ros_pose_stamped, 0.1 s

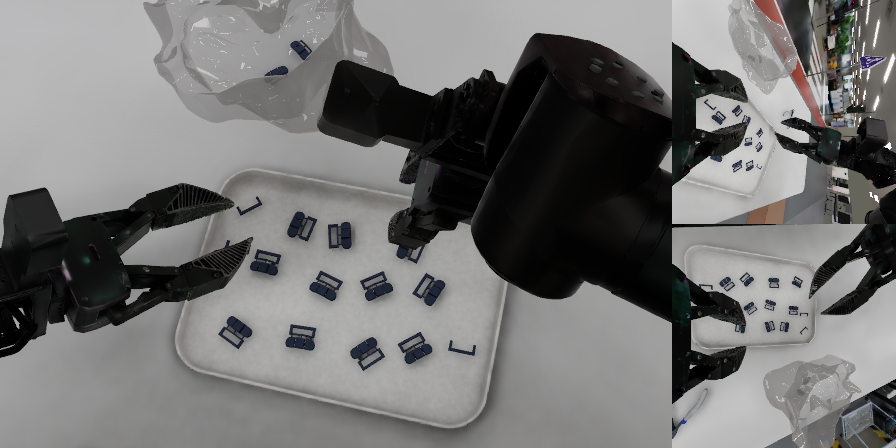R 482 -6 88, 19 33 -93, 96 -24 12, 38. L 452 149 102, 47 -78 -40, -87 -49 -5, 38. Camera 152 -6 852, 37 8 -92, 3 -100 -7
right_pose: {position: {x: 0.4824, y: -0.0059, z: 0.0884}, orientation: {x: -0.766, y: -0.613, z: -0.181, w: 0.069}}
right_gripper: {position: 0.0375}
left_pose: {position: {x: 0.4524, y: 0.1491, z: 0.1024}, orientation: {x: 0.717, y: -0.433, z: 0.483, w: 0.256}}
left_gripper: {position: 0.0376}

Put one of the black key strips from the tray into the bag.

right_pose: {position: {x: 0.4885, y: 0.0109, z: 0.0857}, orientation: {x: -0.746, y: -0.647, z: -0.149, w: 0.059}}
right_gripper: {position: 0.0372}
left_pose: {position: {x: 0.4500, y: 0.1433, z: 0.0947}, orientation: {x: 0.710, y: -0.460, z: 0.461, w: 0.267}}
left_gripper: {position: 0.0369}
